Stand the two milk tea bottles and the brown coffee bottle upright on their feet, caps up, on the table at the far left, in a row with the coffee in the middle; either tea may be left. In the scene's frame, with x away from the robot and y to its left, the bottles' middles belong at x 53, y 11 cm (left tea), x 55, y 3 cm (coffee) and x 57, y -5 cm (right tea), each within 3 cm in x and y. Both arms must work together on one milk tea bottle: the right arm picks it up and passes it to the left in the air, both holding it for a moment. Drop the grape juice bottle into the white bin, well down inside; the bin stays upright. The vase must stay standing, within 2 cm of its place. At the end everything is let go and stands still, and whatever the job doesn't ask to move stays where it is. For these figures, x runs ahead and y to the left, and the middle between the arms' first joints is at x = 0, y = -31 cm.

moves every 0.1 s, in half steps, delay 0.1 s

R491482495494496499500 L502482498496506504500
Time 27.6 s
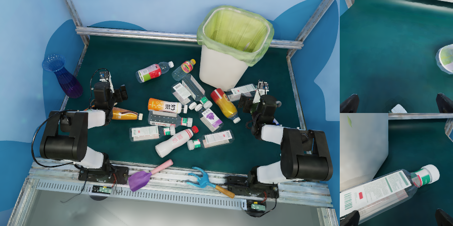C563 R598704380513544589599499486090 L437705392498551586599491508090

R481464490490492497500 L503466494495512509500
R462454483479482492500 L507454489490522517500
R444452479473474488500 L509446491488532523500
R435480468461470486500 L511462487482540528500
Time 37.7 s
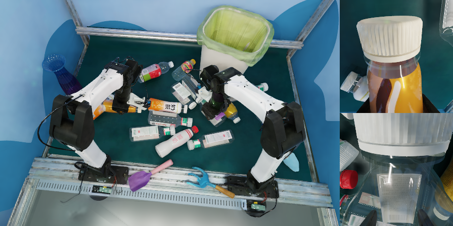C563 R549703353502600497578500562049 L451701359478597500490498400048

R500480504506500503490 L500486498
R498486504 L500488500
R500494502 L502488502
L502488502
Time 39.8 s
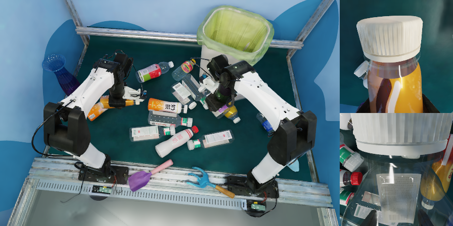C563 R549686359494599514580497559048 L449695366490599513505513401048

R508444525519510506490 L510480563531480471490
R509440529521510506490 L508480568533478469490
R506450526519510506490 L507486558528482475490
R505436530525510508490 L506484560530480473490
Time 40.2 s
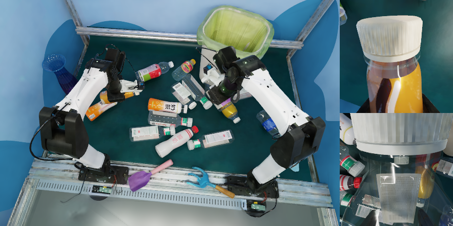C563 R550677363491597523582495556048 L449692373499597525518524405048

R507430533527512510490 L506486564531480469490
R505444532523510508490 L505492554526482474490
R507436535525512508490 L504486560530480473490
R506430540527512510490 L506480568535480469490
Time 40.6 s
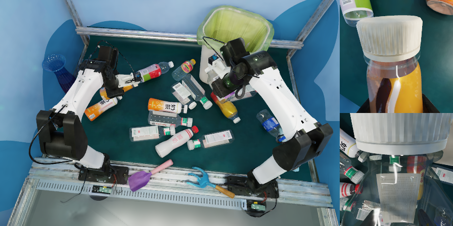C563 R551669366488594533584493553048 L449690378506594534529531410048

R503442536523510508490 L505484558530484473490
R506436540525512510490 L502478564534480473490
R506432544527512512490 L505474574537478468490
R506442540525512510490 L504478562532482473490
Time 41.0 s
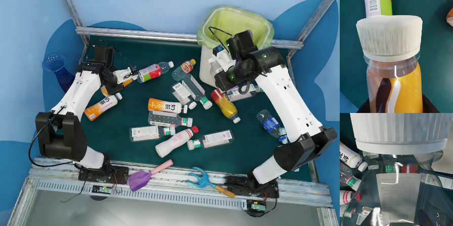C563 R552659370485589542587491549048 L449689385512588545542536417048

R504434546527512512490 L500472570535480471490
R505428550531512511490 L501466576539478468490
R502436548527510512490 L500472564536482475490
R503434556529512511490 L498468570538480472490
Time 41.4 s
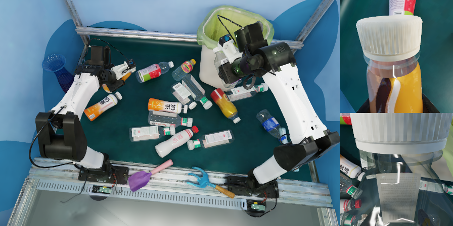C563 R554649374483584552589490545048 L448687391516581556555539427048

R504432562531514513490 L497462579541478470490
R499444558527512512490 L498464568538482474490
R500442568529512513490 L495464575540480472490
R503440576531514513490 L493464581541478468490
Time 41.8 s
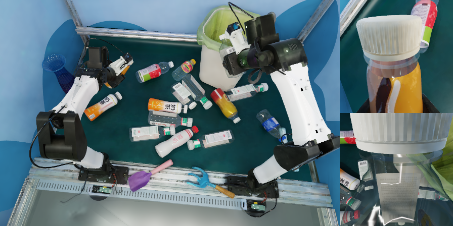C563 R555641377482577561591489540048 L448685398518572567566541437048

R500450570527512512490 L494470569536482475490
R503444578531512513490 L491472575535480471490
R508440586534514515490 L489472581539478468490
R516438603538516517490 L484470592543474464490
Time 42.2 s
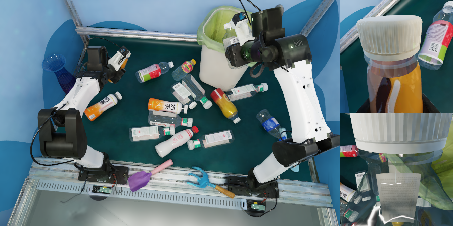C563 R558634384483570569593489535048 L447682406519562576578539450048

R516440613542518518490 L483470594545472462490
R519450619542516520490 L481466594549470461490
R519456623544516520490 L476462593551468461490
R511466599536512517490 L478462570543474470490
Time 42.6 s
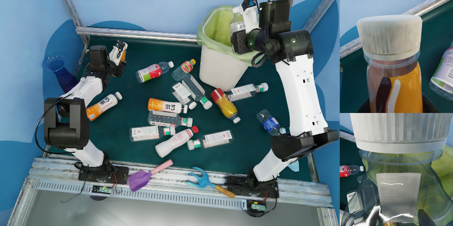C563 R563628396485559580596490525048 L446683417517549586589529466048

R509480602534510517490 L478464566543474470490
R512488607534510517490 L476464564545472470490
R511488593530510515490 L479468554540476476490
R513494593530510515490 L481486552540474474490
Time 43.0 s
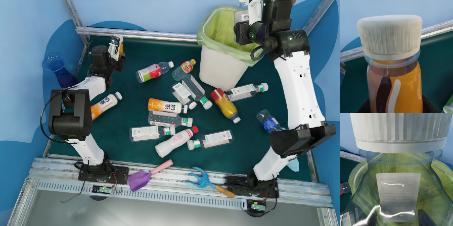C563 R567629407488551585598493519048 L443683425511537592596520481048

R510492591532508515490 L481490554541472470490
R512492589531508513490 L481514554545470466490
R514496587529508513490 L482532546543470468490
R506492568525506512490 L485508532540476476490
